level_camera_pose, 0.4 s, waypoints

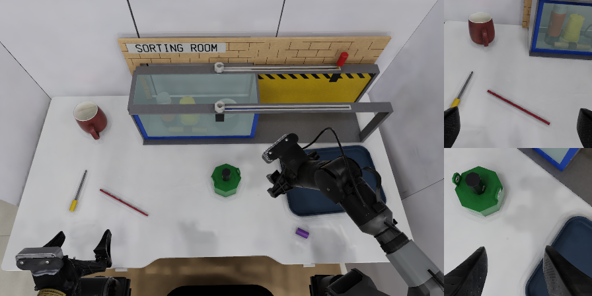R 145 654 261, -29 88 39, 75 -4 65, 46. L -303 653 104, 1 49 87, 100 -6 3, 100. Camera 868, 1 89 45, 100 -1 0
R536664315471588539575496565046 L424663276501549587600494503100

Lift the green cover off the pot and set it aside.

R509683324472594518555500584045
